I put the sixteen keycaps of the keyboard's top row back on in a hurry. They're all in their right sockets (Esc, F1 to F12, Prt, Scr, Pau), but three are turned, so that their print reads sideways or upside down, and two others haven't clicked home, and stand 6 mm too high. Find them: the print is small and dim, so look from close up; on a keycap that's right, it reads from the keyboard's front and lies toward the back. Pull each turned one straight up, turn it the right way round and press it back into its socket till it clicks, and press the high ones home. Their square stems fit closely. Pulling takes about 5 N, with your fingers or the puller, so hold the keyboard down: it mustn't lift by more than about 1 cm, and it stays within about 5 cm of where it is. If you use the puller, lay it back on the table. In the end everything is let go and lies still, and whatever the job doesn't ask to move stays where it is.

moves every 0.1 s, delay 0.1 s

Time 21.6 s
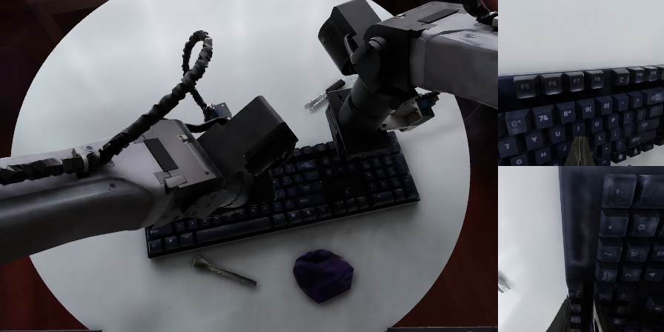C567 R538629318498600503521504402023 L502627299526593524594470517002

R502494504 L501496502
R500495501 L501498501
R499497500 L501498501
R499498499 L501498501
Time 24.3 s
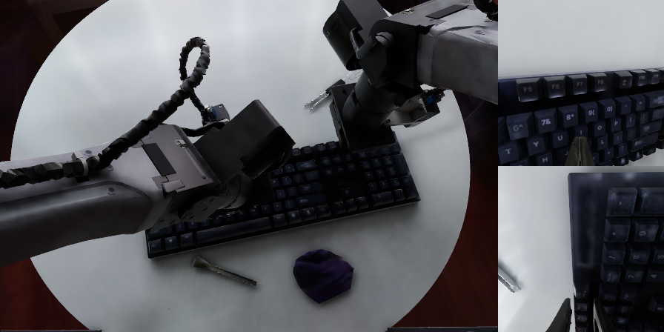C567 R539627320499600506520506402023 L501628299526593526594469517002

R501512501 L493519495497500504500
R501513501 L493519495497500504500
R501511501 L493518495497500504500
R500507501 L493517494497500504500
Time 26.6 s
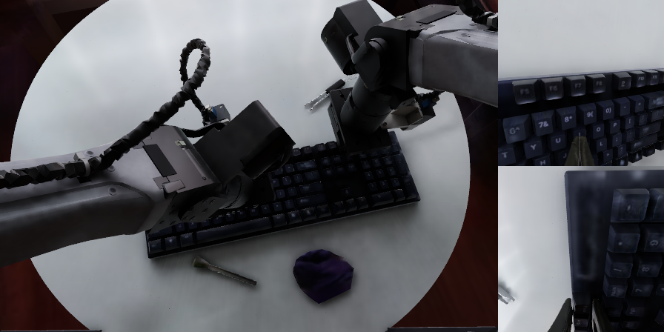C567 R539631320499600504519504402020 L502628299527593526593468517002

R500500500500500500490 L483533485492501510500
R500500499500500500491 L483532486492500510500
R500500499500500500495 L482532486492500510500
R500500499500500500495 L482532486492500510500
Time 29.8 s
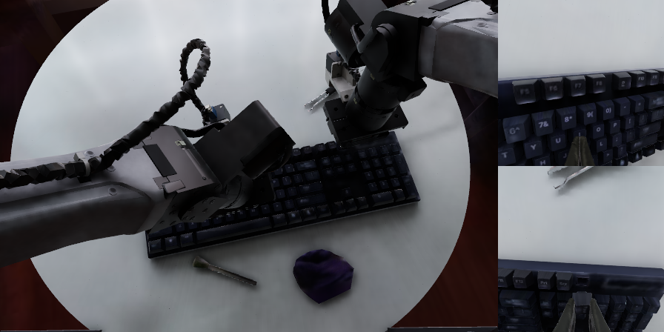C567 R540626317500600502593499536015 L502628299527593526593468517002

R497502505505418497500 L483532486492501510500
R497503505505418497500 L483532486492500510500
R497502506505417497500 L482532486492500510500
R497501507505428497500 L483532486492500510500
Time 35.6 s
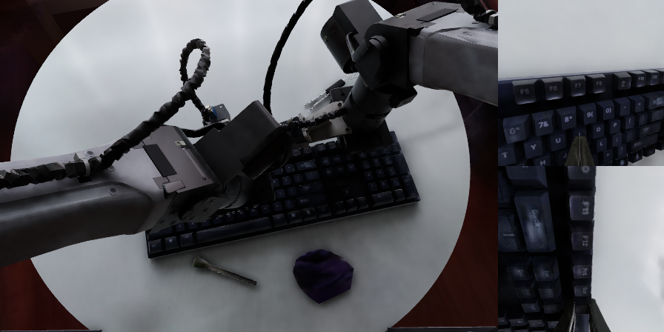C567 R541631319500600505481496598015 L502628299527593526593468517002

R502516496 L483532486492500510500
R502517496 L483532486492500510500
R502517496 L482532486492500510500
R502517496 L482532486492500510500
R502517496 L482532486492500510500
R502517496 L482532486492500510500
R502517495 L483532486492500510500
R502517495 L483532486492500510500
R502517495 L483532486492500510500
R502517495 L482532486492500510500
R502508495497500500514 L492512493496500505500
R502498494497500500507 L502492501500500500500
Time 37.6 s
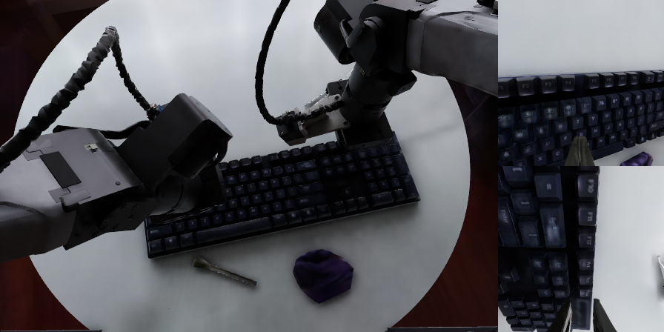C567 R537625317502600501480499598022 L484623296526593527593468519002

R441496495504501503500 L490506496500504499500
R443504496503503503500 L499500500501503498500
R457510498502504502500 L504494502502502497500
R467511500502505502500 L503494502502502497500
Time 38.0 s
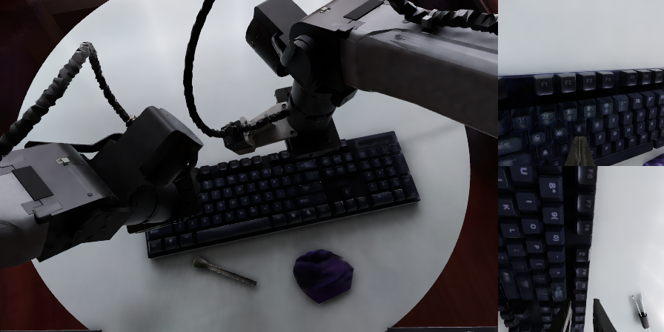C567 R518624314499600505476495597022 L478626294524594525594471518002

R480509503502504502500 L503494502501501497500
R488507505502504501500 L503495502501501497500
R494503506503503501500 L502495501501501497500
R495500506503502501500 L501496501
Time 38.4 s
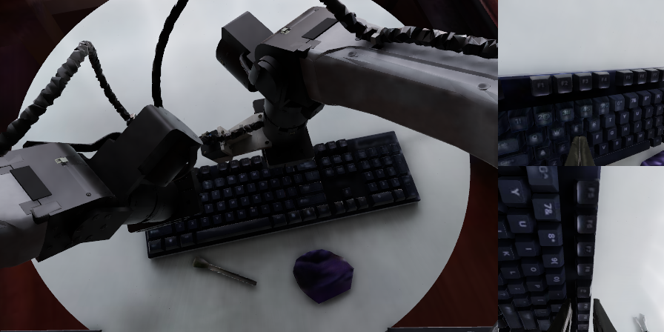C567 R512628312500600504479496598022 L479626294526593525594469517002

R496499506503501502500 L500498500
R497499505
R497499505 L499502499
R498499504 L499502500
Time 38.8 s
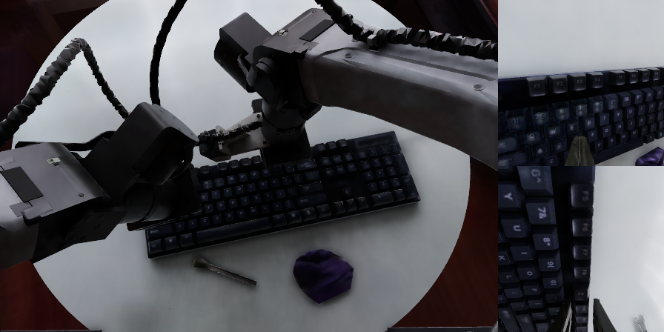C567 R512628313500600505480495598022 L479625294528592526593467516002

R499499503
R499499502
hold
hold
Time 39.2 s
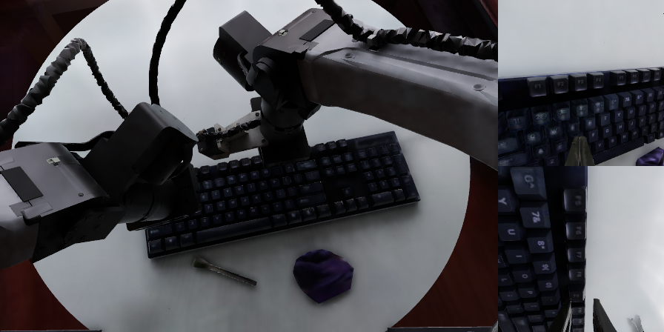C567 R511628314498600507480493598022 L479625295528592526593467517002

hold
hold
R502501498499500499500 L499506499
R502502497 L499511499
R502504496498500498500 L499513499
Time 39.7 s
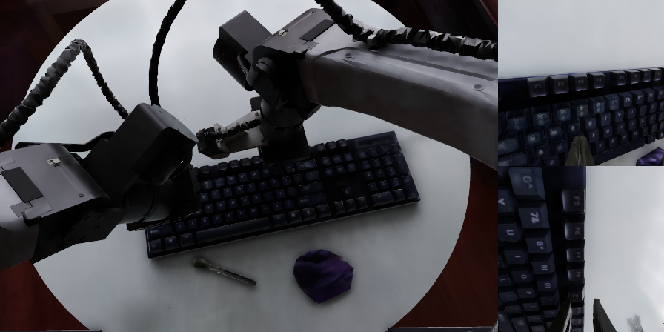C567 R511628314498600507480493598022 L479625294528592526593467517002

R502505496 L500512501
R502507496497500498500 L499511501499500501500
R503509495497500497500 L498511499499500502500
R503510495497500498500 L496512496497500503500
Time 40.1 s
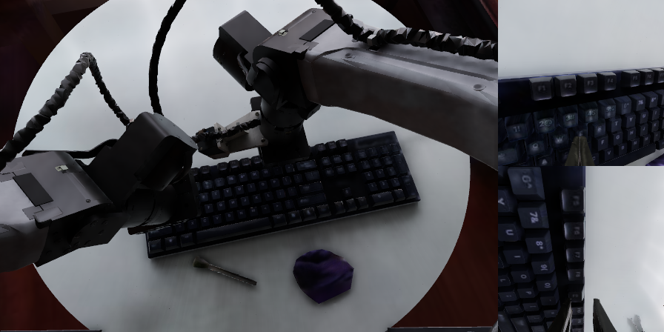C567 R511628314498600507481493598022 L478628294528593526593468517002

R503511496498500498500 L493515493496500504500
R502510496 L492515493496500505500
R502509496 L492515492496500505500
R501507497 L492515492496500505500
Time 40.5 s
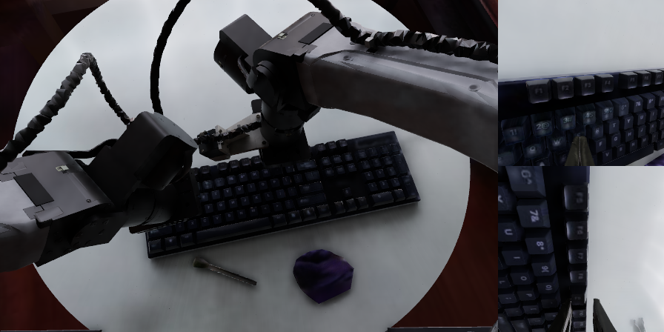C567 R511629313499600506481494598022 L479628294528592526593467516002

R501507497 L492515492496500505500
R501507497 L492515492496500505500
R501507497 L492515492495500505500
R501506497 L492515492495500505500
R501505497 L492515492495500505500
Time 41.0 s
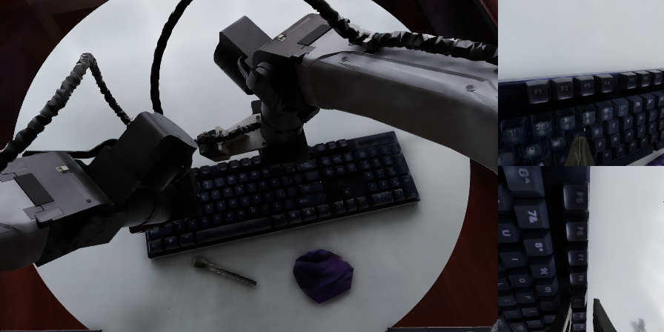C567 R511630313500600506481494598022 L479628295528592527593467516002

R500502498 L492515492495500505500
L492515492495500505500
L492515492495500505500
L492515492495500505500
R500500500499500500494 L490518490494500506500
R500500500499500500494 L488521488493500507500
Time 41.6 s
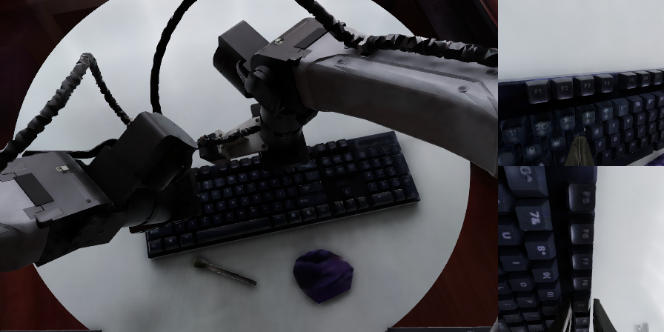C567 R512631313500600505481495598021 L479628295528592527593467516002

R500500500500500500489 L485524486492500508500
R500499500500500500490 L483527483491500510500
R500499500500500500491 L483527484491500510500
R500499500500500500495 L483527484491500510500
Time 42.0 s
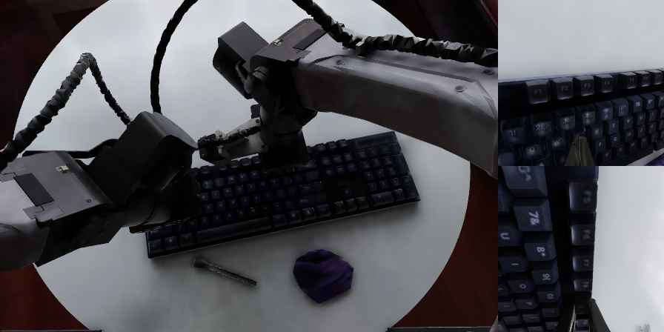C567 R512631313501600505481495598015 L479628295528592527593467516002

R500499500500500500495 L483527484491500510500
R500499500500500500495 L483527484491500509500
R500499500500500500504 L483527484491500510500
L483527484491500510500
L483527484491500510500
L483527484491500510500
R500493500 L483527484491500510500
R500488499 L483527484491500510500
R500482499 L483527483491500510500
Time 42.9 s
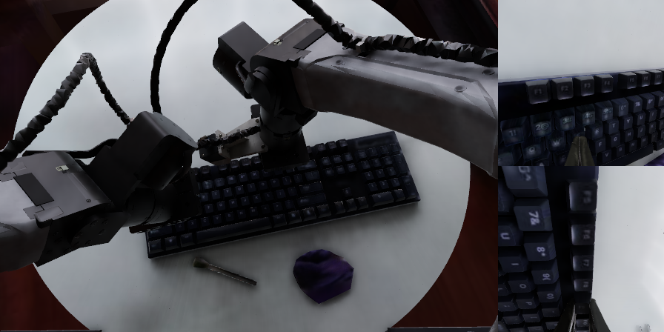C567 R512631313501600505481496598015 L479628295529592526593467516002

R501476499 L483527483491500510500
R501473498 L483527484491500510500
R501474498 L483527484491500510500
R501479498 L483527484491500510500
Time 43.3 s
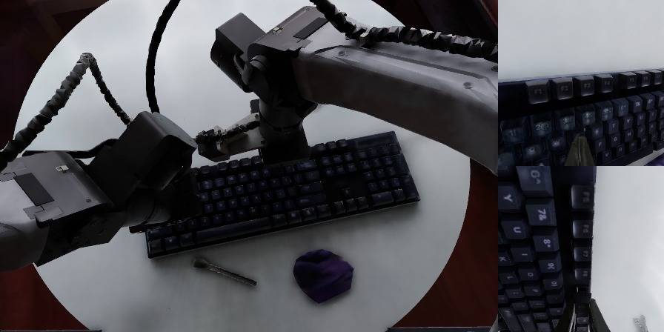C567 R512628312502600503481497598015 L479628295529592526593467516002

R499482500 L483527484491500510500
R498483501503500503500 L483527484491500510500
R497484502503500503500 L483527483491500510500
R496485502504513504500 L483527484491500510500
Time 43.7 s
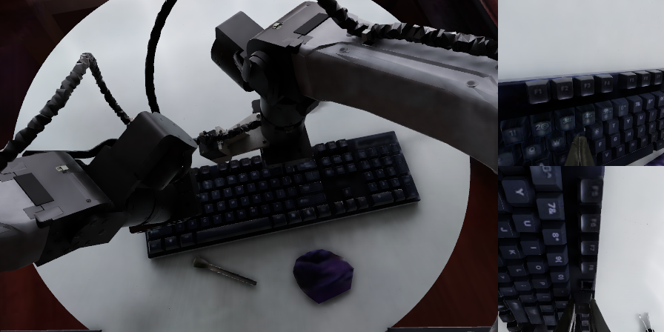C567 R513627311503600501481499598015 L479628295529592526593467516002

R495486502504526505500 L483527484491500510500
R494491502504546506500 L483527484491500510500
R495497502503560506500 L483527484491500510500
R496502503502570506500 L483527483491500510500
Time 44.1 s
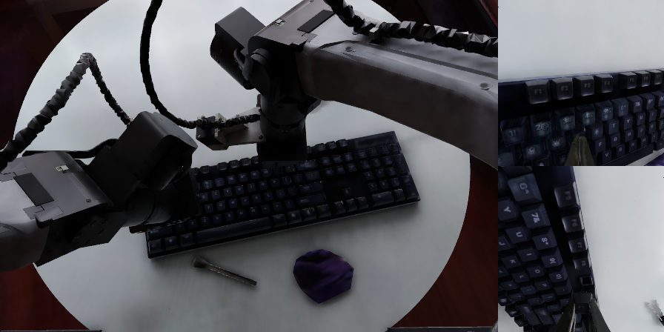C567 R512625311502600503507497600015 L479628295529592526593467516002

R497505503502575507500 L483527484491500510500
R498507503502578507500 L483527484491500510500
R499508504502579507500 L483527484491500510500
R498505506502569507500 L483527484491500510500
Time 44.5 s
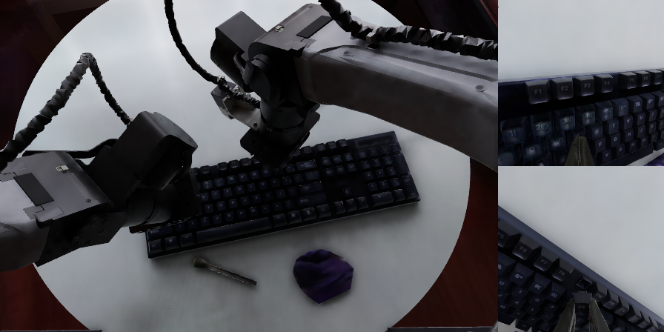C567 R511627311502600503570496572015 L479628295529592526593467516002

R499504507502558506500 L483527483491500510500
R499503506502539505500 L483527484491500510500
R499503505502523504500 L483527484491500510500
R499502504501512503500 L483527483491500510500
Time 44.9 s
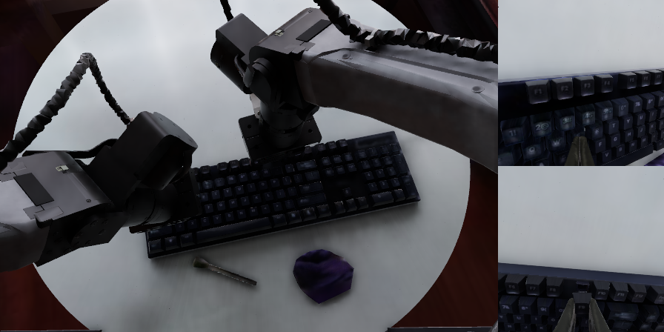C567 R510627312501600505596498528015 L479628295529592526593467516002

R499501504501507502500 L483527484491500510500
R499501503502504502500 L483527484491500510500
R500501503502502502500 L483527483491500510500
R500501503 L483527484491500510500
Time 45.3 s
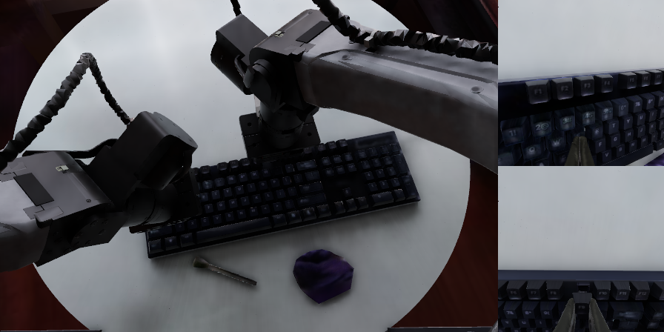C567 R510628312500600505598499521015 L479628295529592526593467516002

R500499503 L483527484491500510500
R499497503 L483527484491500510500
R500497502 L483527484491500510500
R501497501 L483527484491500510500
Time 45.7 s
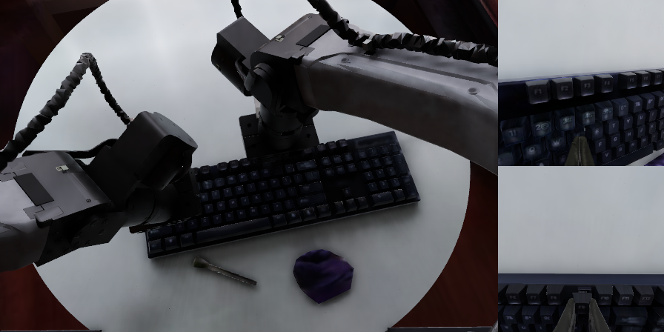C567 R510629313499600505598500520015 L479628295529592526593467516002

R501498501 L483527484491500510500
L483527484491500510500
L483527483491500510500
L483527483491500510500
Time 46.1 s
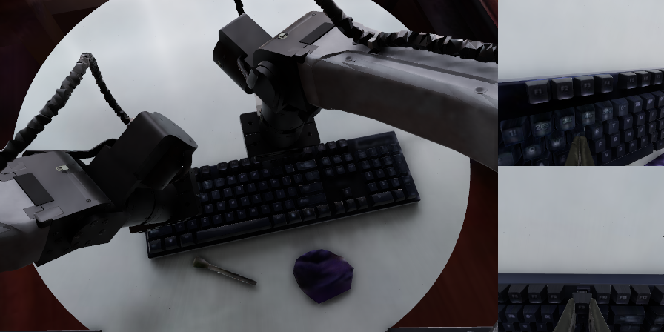C567 R510628313498600506598500520015 L479628295529592526593467516002

L483527484491500510500
R501500499 L483527484491500510500
R502500498 L483527484491500510500
R502500498 L483527484491500510500
L483527483491500510500
L483527484491500510500
L483527484491500510500
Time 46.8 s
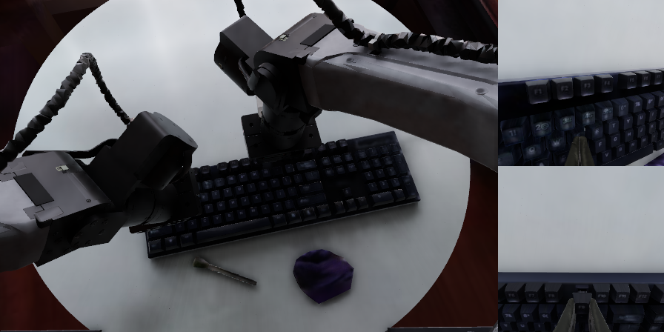C567 R510628313499600506598500520015 L479628295529592526593467516002

L483527484491500510500
L483527484491500510500
L483527484491500510500
L483527483491500510500
L483527484491500510500
R500505499498500499500 L483527484491500510500
R500511499497500498500 L483527484491500510500
R500512499497500497500 L483527484491500510500
R501513498497500497500 L483527483491500510500
R501514498497500497500 L483527483491500510500
R501516498496500497500 L483527484491500510500
R501518498496500497500 L483527484491500510500
R501520498496500497500 L483527484491500510500
R501521498497500497500 L483527484491500510500
R501522499497500497500 L483527483491500510500
R501523499497500497500 L483527484491500510500
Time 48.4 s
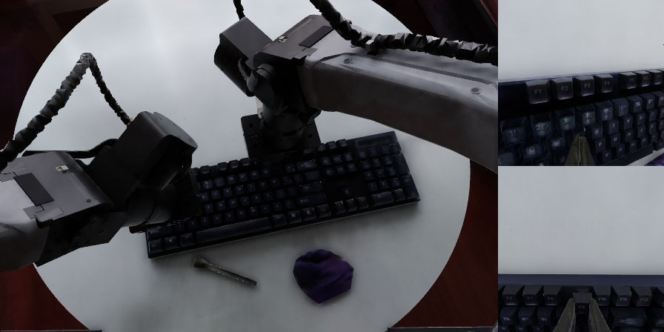C567 R510629313499600505598500520015 L479628295529592526593467516002

R501524499497500497500 L483527484491500510500
R501523498497500497500 L483527484491500510500
R502523498497500497500 L483527484491500510500
R502522498497500497500 L483527483491500510500
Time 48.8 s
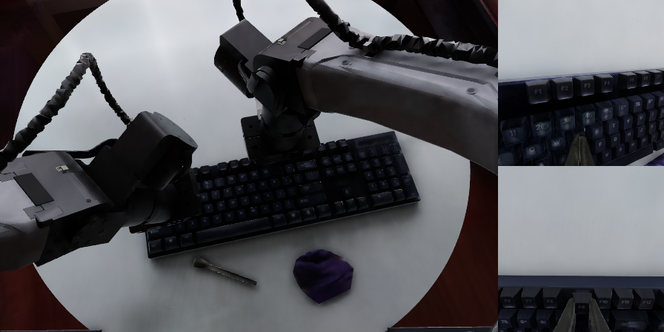C567 R510630313499600505598500520015 L479628295529592526593467516002

R502522498497500497500 L483527484491500510500
R502522498497500497500 L483527484491500510500
R502522498496500497500 L483527483491500510500
R502520498497500497500 L483527484491500510500
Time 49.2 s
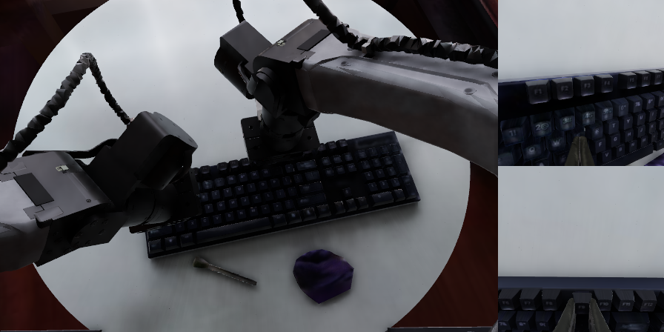C567 R510631313499600505598500520015 L479628295529592526593467516002

R500500500500500500500 L483527484491500510500
L483527484491500510500
L483527483491500510500
L483527483491500510500
R500500500500500500514 L483527484491500510500
R500499500500500500506 L483527484491500510500
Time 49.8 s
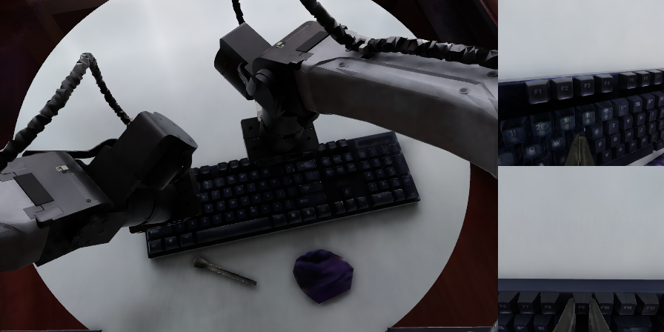C567 R510631313499600505598500520017 L479628295529592526593467516002

R501488499 L483527484491500510500
R504478500 L483527483491500510500
R502471499 L483527483491500510500
R502464499 L483527484491500510500
